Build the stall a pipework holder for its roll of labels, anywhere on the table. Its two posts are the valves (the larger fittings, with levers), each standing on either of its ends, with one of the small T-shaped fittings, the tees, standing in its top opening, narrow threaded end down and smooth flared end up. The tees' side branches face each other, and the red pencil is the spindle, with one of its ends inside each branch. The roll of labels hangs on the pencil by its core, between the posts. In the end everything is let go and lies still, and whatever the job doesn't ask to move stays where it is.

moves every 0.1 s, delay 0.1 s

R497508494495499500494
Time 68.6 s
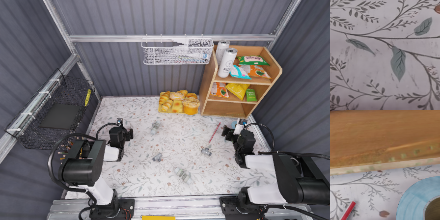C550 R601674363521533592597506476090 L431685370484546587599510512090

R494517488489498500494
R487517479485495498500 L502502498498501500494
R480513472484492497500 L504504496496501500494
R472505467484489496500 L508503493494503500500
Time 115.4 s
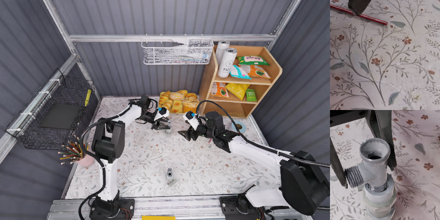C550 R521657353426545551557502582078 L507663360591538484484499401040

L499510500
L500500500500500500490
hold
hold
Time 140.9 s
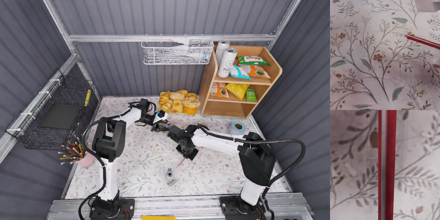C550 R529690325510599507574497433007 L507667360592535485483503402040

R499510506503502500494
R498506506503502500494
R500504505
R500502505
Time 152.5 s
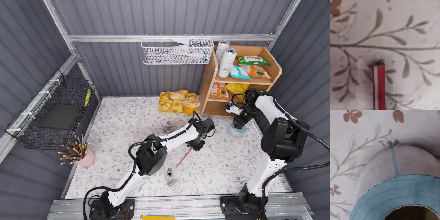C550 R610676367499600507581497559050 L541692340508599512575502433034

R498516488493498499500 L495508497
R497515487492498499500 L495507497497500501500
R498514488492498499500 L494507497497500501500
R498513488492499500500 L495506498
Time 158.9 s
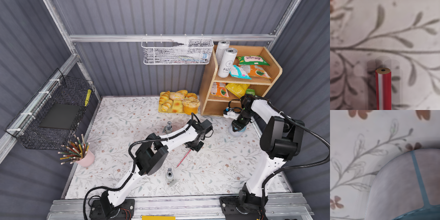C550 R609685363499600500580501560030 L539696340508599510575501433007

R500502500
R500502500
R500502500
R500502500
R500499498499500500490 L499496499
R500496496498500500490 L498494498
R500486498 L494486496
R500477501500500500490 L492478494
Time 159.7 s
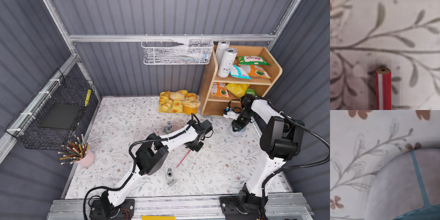C550 R609685363499600500580501560030 L539696339507599509575501433007

R497467504505499499490 L488466492499499497494
R493457507510499498490 L485453491499498495494
R480451503518496498490 L483441496497493489494
R469444498525494497490 L483436503495489484494
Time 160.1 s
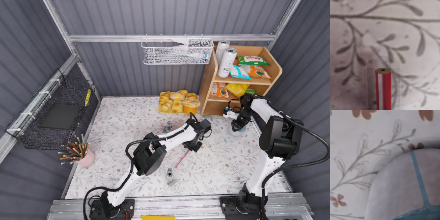C550 R607683364499600501579500562030 L535689338508599507576499435007

R457444486529492497490 L480438511493484479494
R450448482532492497490 L478443516491480477494
R451455483533494496490 L479447518491478476494
R453459485534495496490 L484448519491477474494
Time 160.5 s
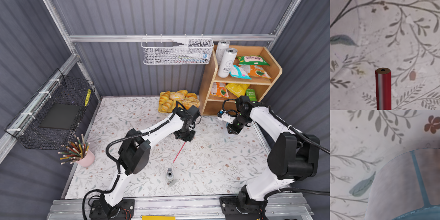C550 R593675353501598518570487570030 L527676344522597503584482448007

R457459490535497495490 L488449519492478472494
R458458493537498495490 L489448521493478471494
R458455496539499496490 L490449523494478470494
R459454496540499497490 L490450525494478469494
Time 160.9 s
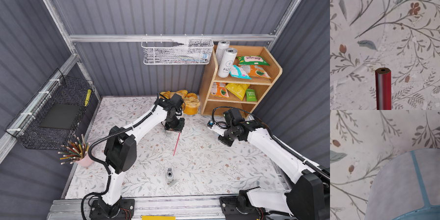C550 R576671341503592539559466574030 L519666353542591503588460473007

R458451497541499499490 L490452526495478469494
R456448498542500501490 L490453527495478469494
R452446498543499504490 L490455528496478469494
R450444497543500507490 L489456528497479469494
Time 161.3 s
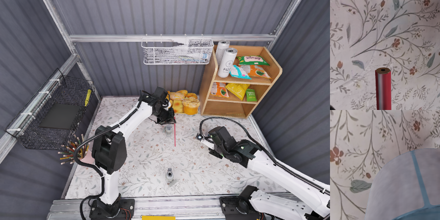C550 R559667332502578562542443570030 L512658363561579510579439500007

R448442495542500511490 L487460525497480471494
R446439494542501515490 L486463522498482472494
R443437491540500517490 L489466515499486476494
R441438488539499517490 L492468509500489479494
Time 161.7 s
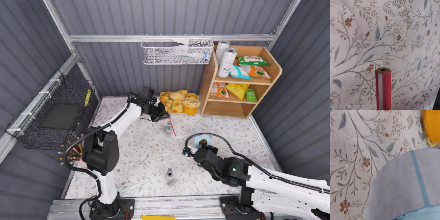C550 R537660323488554583528421555030 L503656371573565521560424526007

R443443485535497517490 L501467500502494484494
R446446482532496516490 L506467492504497487494
R460452486527499514490 L509467489506500490494
R470455490522502513490 L509470488507501492494
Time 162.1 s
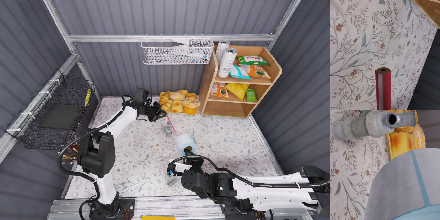C550 R518657315472532591518409538030 L501654372577559525551421534007

R485459503517506514490 L509473491507502493494
R493463511512508514490 L508476493506502494494
R499466514508508514490 L507478494506502495494
R500467514506508515490 L507478493506503495494
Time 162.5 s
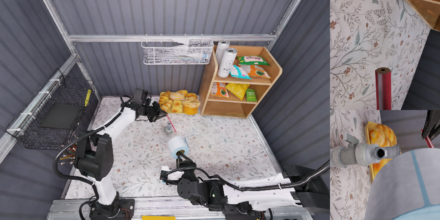C550 R513656314471523593516405528030 L501653371577558526549420533007

R502468512505507515490 L507478493506503495494
R502469509504507515490 L507478493506503495494
R502471507504506515490 L507480494505502496494
R502471506504506515490 L506486496504502497494
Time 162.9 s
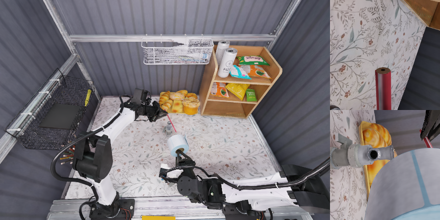C550 R512655316472521593516405527030 L502649370579555527547417530007

R502471506504506514490 L503495499
R503472506503506514490
R502474506503505513490 L499504500
R501477504502504512490 L499504501
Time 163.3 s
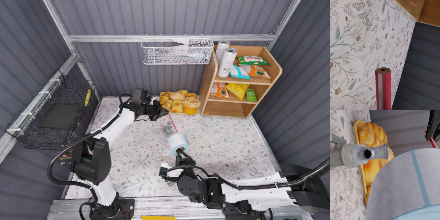C550 R513653317474518595521405524030 L503646370581553527546415527007

R499480502501502510490 L499503501
R498484500501501507490 L499503501
R497490500500500505490 L499503501
R497497500 L500503501
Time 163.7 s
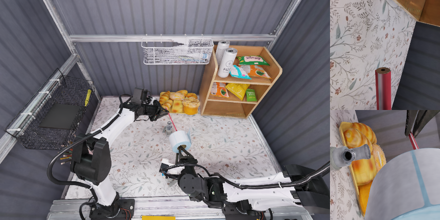C550 R513647318475514596530407521030 L503647370581553527546415527007

R498502499 L500503500
R498503499 L500502500
R498503499 L499502501
R498503499 L499502501
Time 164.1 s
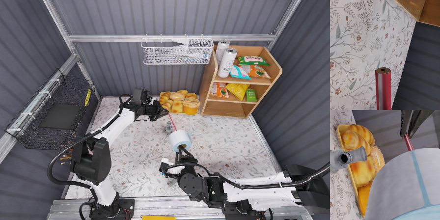C550 R513647318475514596531407521030 L503647370581553527546415527007

R498503499 L500502500
R498503499 L500502500
R499503499 L500502500
R499503499 L500502501
R499503499 L500502500
R499502500 L500502500
L499502500
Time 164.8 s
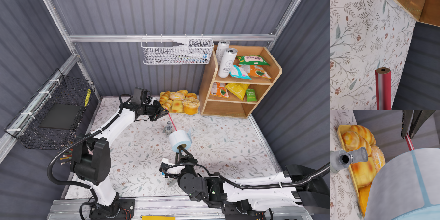C550 R513647318475514596531407522030 L503647370581553527546415527007

L499502501
L500502500
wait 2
R499501504 L500502497
R498501508 L501501493
R496502513 L503500487
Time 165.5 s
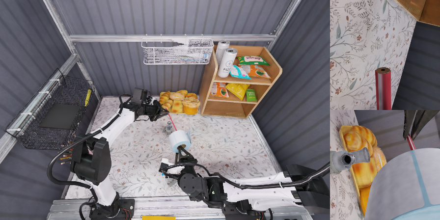C550 R513648318474515595530407523030 L503648369580553527546416528007

R495502516 L505496484
R493501517 L506488482
R491499518 L505479482505499498494
R491497518501498502490 L504475484506498498494
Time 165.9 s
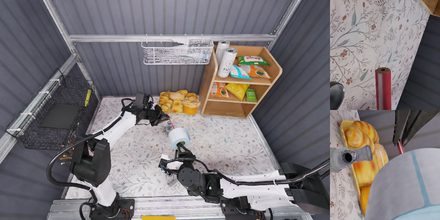C550 R513650324476517596528407523030 L505652363580556523548418532007

R490496517501498503490 L504477485506498498494
R491495515502498503490 L504480487505498498494
R491496513502498503490 L503483488505499498494
R492496511502498503490 L502483491504499498494
